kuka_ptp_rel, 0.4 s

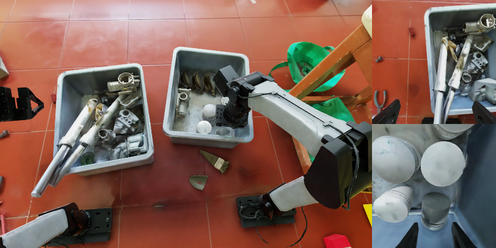R joints 23 98 72 -64 1 33, 281 -195 99, 1 -2 -100, -18 -98 2, 46. L joints 14 77 97 -85 7 10, 272 357 310, 43 -1 -90, 3 -100 2, 95. Camera 40 -2 719, 38 -7 -92, -8 -100 5

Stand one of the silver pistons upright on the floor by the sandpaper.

R: PTP_REL {A1 -0.30, A2 1.22, A3 -0.89, A4 0.58, A5 -1.08, A6 0.58}
R: GRIP(64.7)
